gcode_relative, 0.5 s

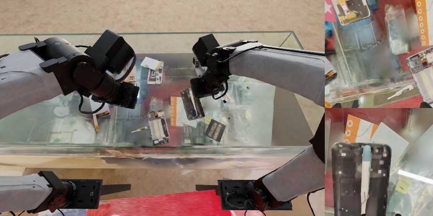R 343 -158 60, 19 4 -98, 23 -97 0, 28. L 275 116 143, 30 -6 -95, -21 -98 0, 77. Camera 31 -18 559, 45 2 -89, 0 -100 -2

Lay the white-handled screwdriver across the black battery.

T1 G91 G1 X6.8 Y-51.5 Z-6.2 A-0.1 B0.3 C7.0 S27.6
T2 G91 G1 X0.0 Y0.0 Z0.0 A0.0 B0.0 C0.0 S77.7
